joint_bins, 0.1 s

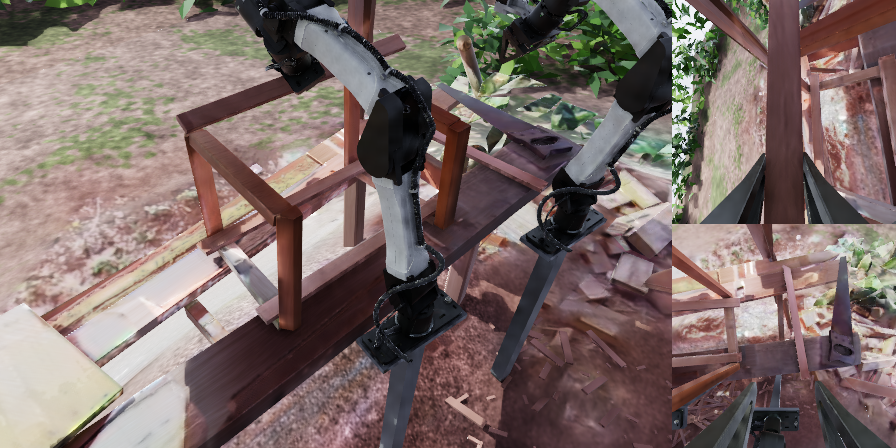R joints -12 77 97 -83 -5 -11, 275 -270 312, 46 0 -89, 2 -100 1, 60. L joints 8 105 125 -81 35 94, 411 190 340, 48 -52 -71, -85 -7 -52, 35. Camera -363 667 814, 59 -42 -69, -58 -82 0

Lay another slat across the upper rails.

128 128 128 128 128 128 164 128 131 124 135 128 128 0
